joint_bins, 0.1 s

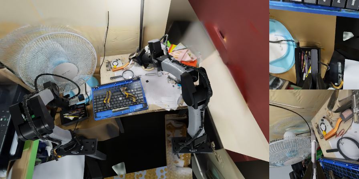R joints 23 119 87 -5 -31 70, 484 -9 141, 43 75 -51, -27 -43 -86, 7. L joints 25 89 41 -40 20 97, 233 356 6, 16 -29 -94, -95 -31 -7, 10. Camera -122 -22 888, 47 1 -88, -1 -100 -2

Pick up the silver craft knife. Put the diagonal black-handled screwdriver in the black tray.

130 127 123 137 124 134 2 133 134 124 138 128 133 10
